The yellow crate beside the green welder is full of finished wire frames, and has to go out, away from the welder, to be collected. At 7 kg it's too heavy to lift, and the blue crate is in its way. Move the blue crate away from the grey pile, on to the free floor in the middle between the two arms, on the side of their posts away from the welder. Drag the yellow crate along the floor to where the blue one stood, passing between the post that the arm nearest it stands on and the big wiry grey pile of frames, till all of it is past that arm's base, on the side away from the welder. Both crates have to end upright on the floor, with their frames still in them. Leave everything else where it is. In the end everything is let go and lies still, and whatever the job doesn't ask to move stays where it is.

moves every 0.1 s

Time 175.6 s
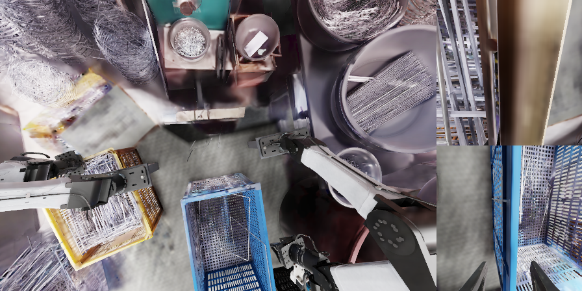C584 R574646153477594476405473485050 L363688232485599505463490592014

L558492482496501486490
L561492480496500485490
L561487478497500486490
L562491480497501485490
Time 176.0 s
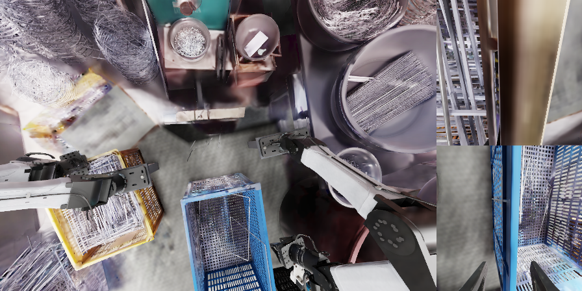C584 R574646153477594476405473485050 L368687232485599506466489593014

L552494478495498486490
L541495474494496489490
L533494469492493492490
L528494463490491494490
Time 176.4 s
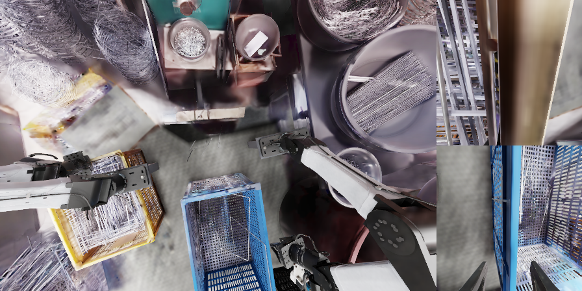C584 R574646153477594476405473485050 L370687232486599507467489594014

L525494459488490495490
L521494454487489497490
L522494454487489497490
L522494453486489496490
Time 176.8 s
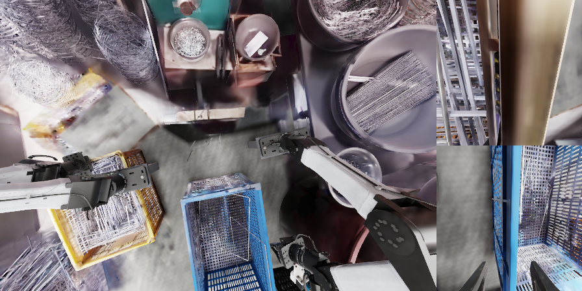C584 R574646153477594476405473485050 L370687232486599508467487594015

L523495452486489496490
L523495451485489496490
L526494444485488495490
L526489445487489496490
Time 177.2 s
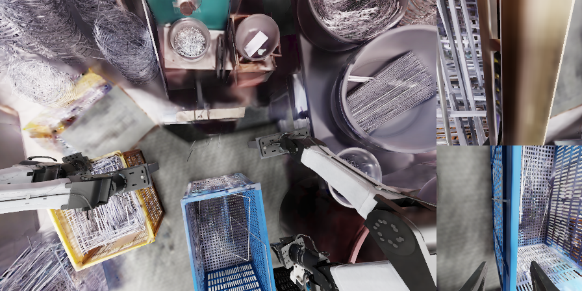C584 R574646153477594476405473485050 L369686231484598510467486593016

L525493446485490496490
L528497449484490494490
L532497445482490493490
L531492445485491495490
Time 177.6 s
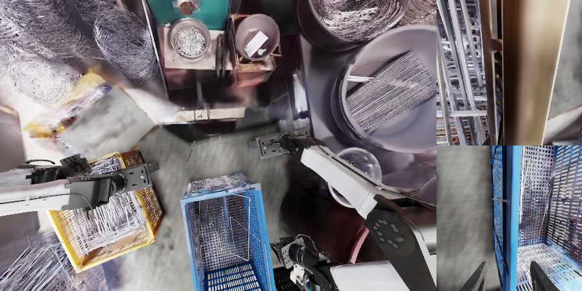C584 R574646153477594476405473485050 L368686230483598511466484592016

L530495445484491494490
L531497442482490493490
L532493442484491494490
L532496442482491493490
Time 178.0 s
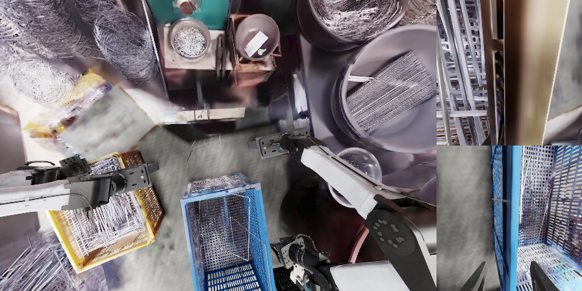C584 R574646153477594476405473485050 L367686229482598512465482592017

L533493439482491494490
L533497440481492493490
L537496434480490492490
L535493438483492494490
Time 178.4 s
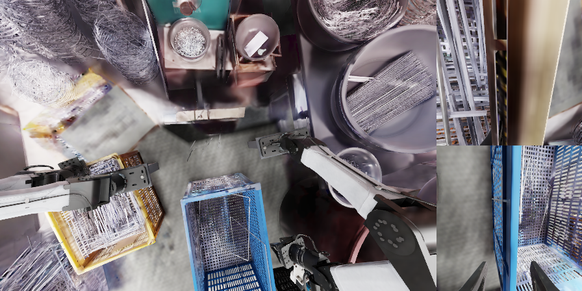C584 R574646153477594476405473485050 L367685227480597514464480591018

L534499441479492492482
L539501439478491490483
L538494437480492492483
L537492439482493493490
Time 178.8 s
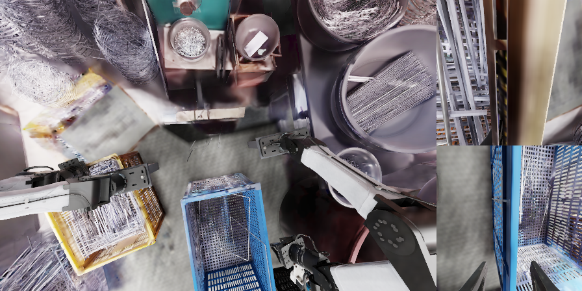C584 R574646153477594476405473485050 L366686227479597513464480591019

L535499440480493492490
L539499436478492491490
L536493437481493493490
L535497438478493491490
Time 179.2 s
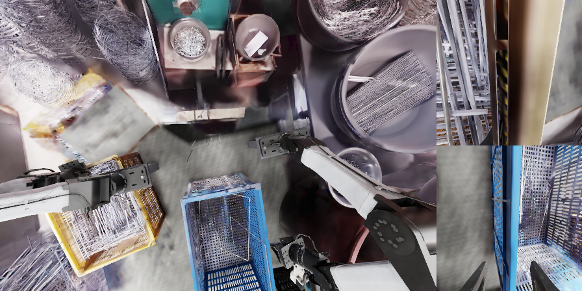C584 R574646153477594476405473485050 L366687226479597513464480591019

L538497435477491490490
L535492437479493493490
L533497439478493492490
L537495434477492491490
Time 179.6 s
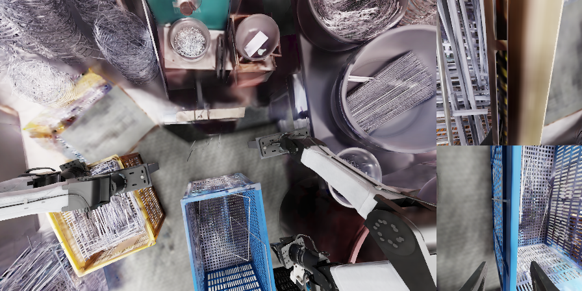C584 R574646153477594476405473485050 L366687225479597513463480591019

L535491437480493493490
L533496440478494492490
L530499443477494492490
L531497437476491492490
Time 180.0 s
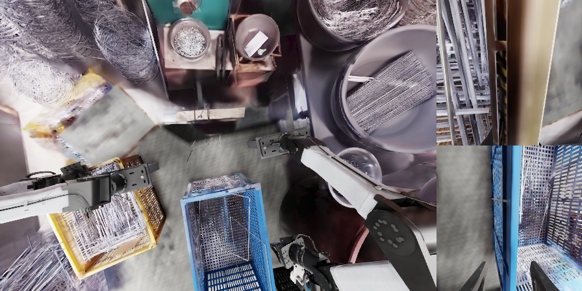C584 R574646153477594476405473485050 L368687222479597512464481591019

L527492438479492494490
L525494438478492494490
L522496440477492494490
L524494432476490495490
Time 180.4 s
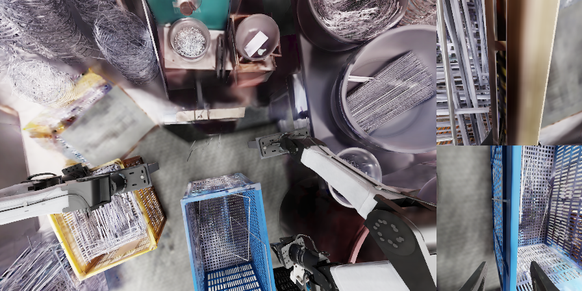C584 R574646153477594476405473485050 L369687221480597512464482591018

L521489434479492496490
L520493436477492496490
L523489429477490496490
L520484435480492498490
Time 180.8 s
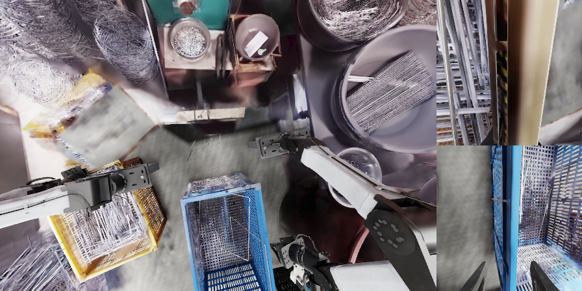C584 R574646153477594476405473485050 L369686218479597512464480591019

L518492441477493496490
L518497449477493495490
L513492454479495498490
L516498464480498496490
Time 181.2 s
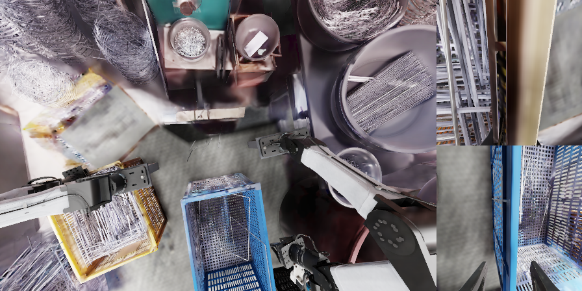C584 R574646153477594476405473485050 L369688218480598510464483592018

L517508472479499494490
L516510474479499493490
L514510476481499494490
L512507477484499495490
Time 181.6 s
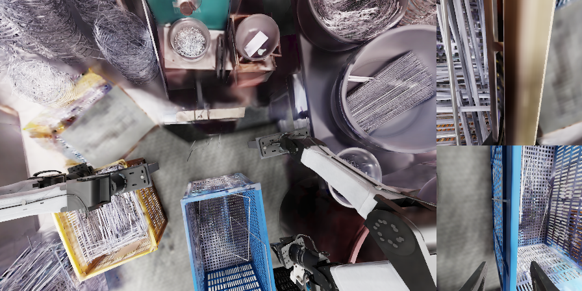C584 R574646153477594476405473485050 L370692220484599504465490593017

L510506479486499495490
L511504479487499495490
L511503479487499495490
L512502482489500495490
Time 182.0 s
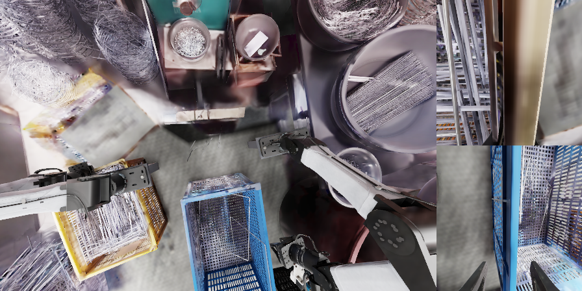C584 R574646153477594476405473485050 L370693220484599502465492593016

L513500485491501495490
L512499488493501495490
L511498491494502495490
L509498493495503496490
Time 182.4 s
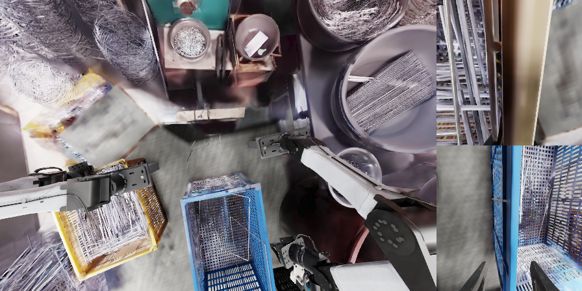C584 R574646153477594476405473485050 L370693220485599500465494593015

L509498493496502496490
L509498493496502496490
L509498493496502497490
L509498493497502497490
L500500500500500500490
hold
L500499500
L502499500
L502499500
L502499500
L503499500
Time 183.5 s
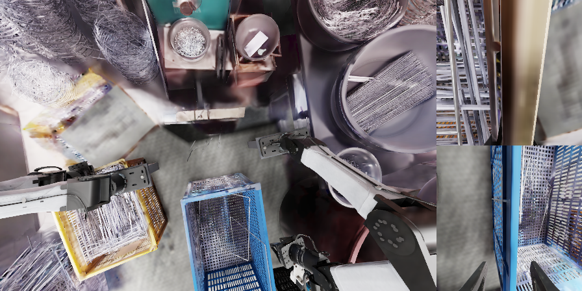C584 R574646153477594476405473485050 L370693220486599499465496593014

L503499500
L502499500
hold
L502499500
L503499500
L502499500500500499515
L502499500500500499515
L489501496500500497513
L473503492500500496500
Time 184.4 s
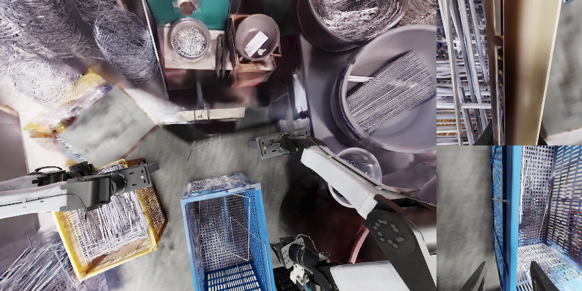C584 R574646153477594476405473485050 L370693219488599499464497593027

L462504489500501497500
L473503492500501495500
L496505497500502492500
L513505500500502490472
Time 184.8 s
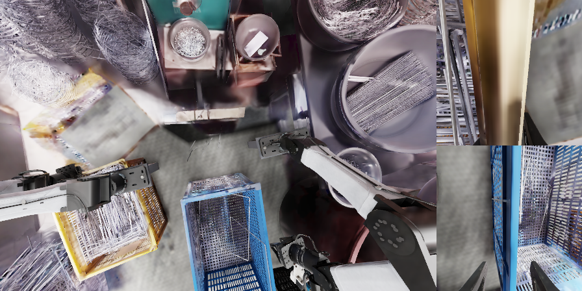C584 R574646153477594476405473485050 L359694216489599497464499593020

L512506501500502493472
L508505505503502496488
L508505504503501496488
L508505504503501496488
L503493496500500498490
L499482487497498500490
L499470479497497501490
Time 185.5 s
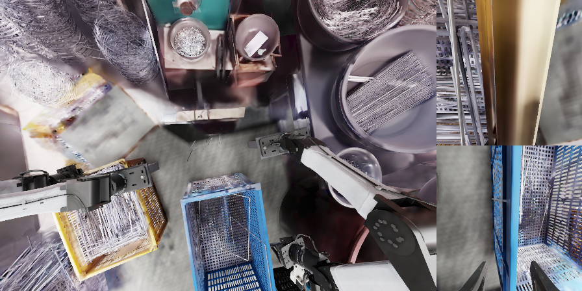C584 R574646153477594476405473485050 L360694215491599496464501593013

L498461472498496503490
L504458469500495502490
L511459467501494501490
L518470469499494497490
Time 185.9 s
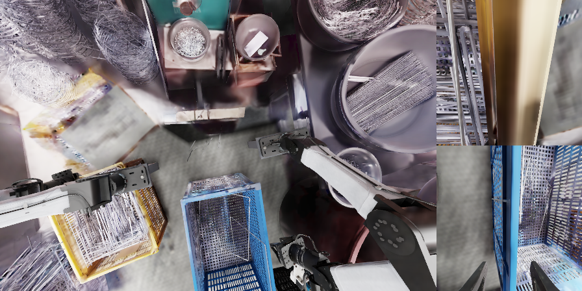C584 R574646153477594476405473485050 L361687213488599502464494593013

L524479472499493494490
L524485474497493493490
L525488474495493493490
L529489472494492491490
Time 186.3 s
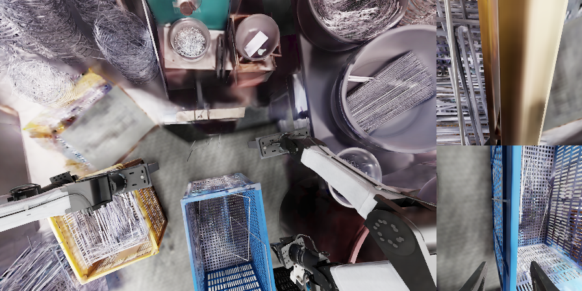C584 R574646153477594476405473485050 L361686212487599507465489593014

L534490470493492489490
L535491468493492489490
L536492466493492489490
L537493464493491488490
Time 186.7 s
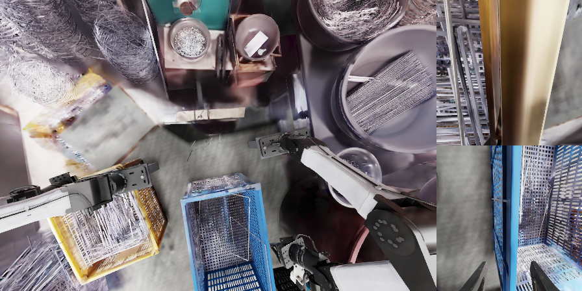C584 R574646153477594476405473485050 L361685212486599509465487593014

L537494462492491488490
L537495460492491488490
L536496458491491488490
L536497457491491488490
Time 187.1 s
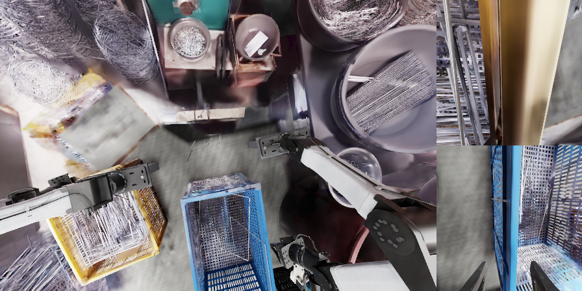C584 R574646153477594476405473485050 L361684211486598510464486592015

L536497455490492488490
L537498454490492488490
L537498453489492488490
L538498451489492488490
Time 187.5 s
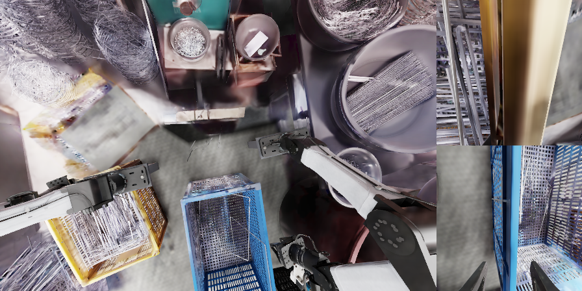C584 R574646153477594476405473485050 L360683209484598512463483592016

L538498450488493488490
L539499449487493488490
L539499447486493488490
L541499442485492487490
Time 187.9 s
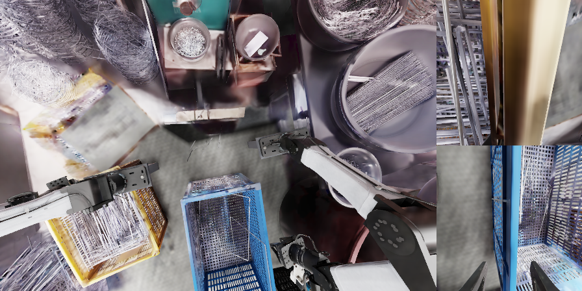C584 R574646153477594476405473485050 L359684208484598512463482591016

L542496442487493488490
L540497441485494488490
L540497443484494487490
L545498440484493486490
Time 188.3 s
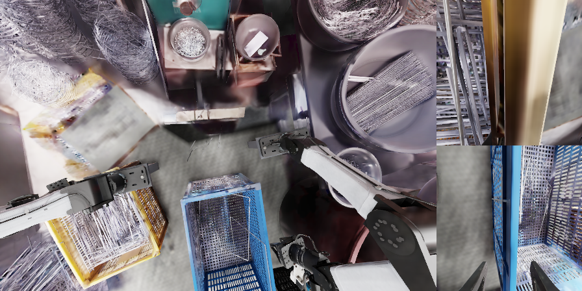C584 R574646153477594476405473485050 L359684207482598512462482591017

L543493440486494487490
L541497440485495487490
L546499437484493486490
L545496442487495487490
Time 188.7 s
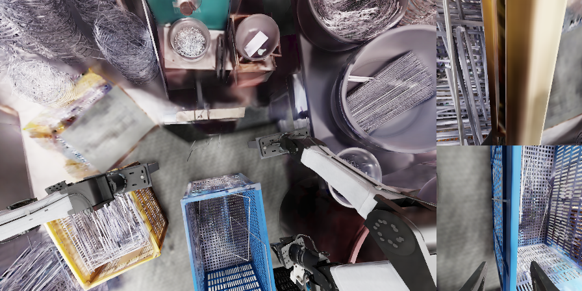C584 R574646153477594476405473485050 L359684205481597513461481590017

L544500442484496486483
L547498438484495486484
L546494441486496487484
L544498441483496486490
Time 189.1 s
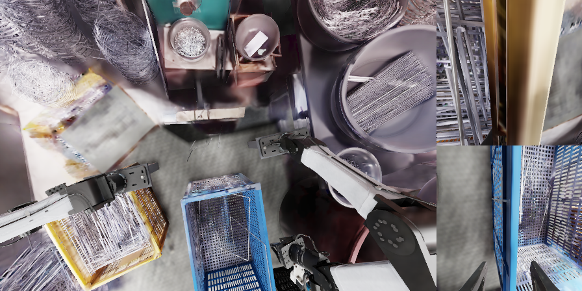C584 R574646153477594476405473485050 L359684203481597513460480590018

L545501442482495485490
L546498440484495485490
L545493442487496487490
L543497442484496486490
